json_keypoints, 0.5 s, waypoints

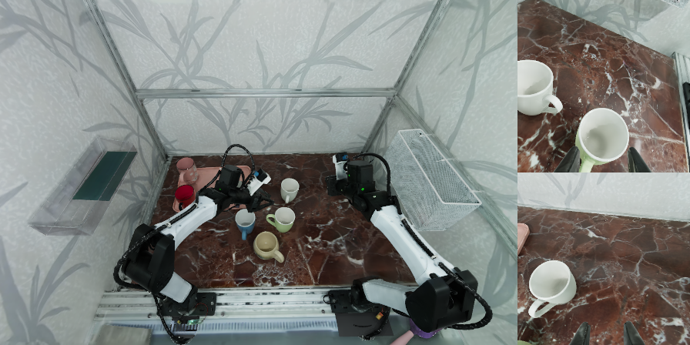R 371 -233 245, 79 16 -59, 17 -99 -3, 23. L 307 7 209, 14 -89 -44, -92 -29 28, 35. Camera -128 51 889, 64 -1 -77, -2 -100 0
{"right": {"points": [276.2, -251.6, 315.9, 367.8, -211.9, 246.0, 375.0, -254.1, 244.5]}, "left": {"points": [289.9, 113.7, 261.3, 282.1, -0.6, 216.5, 332.1, 15.1, 201.1]}}

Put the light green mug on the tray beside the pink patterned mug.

{"right": {"points": [240.2, -313.3, 319.7, 329.9, -283.5, 242.6, 333.9, -326.9, 242.8]}, "left": {"points": [250.5, 17.9, 248.6, 229.7, -55.3, 152.0, 283.4, -57.4, 157.2]}}
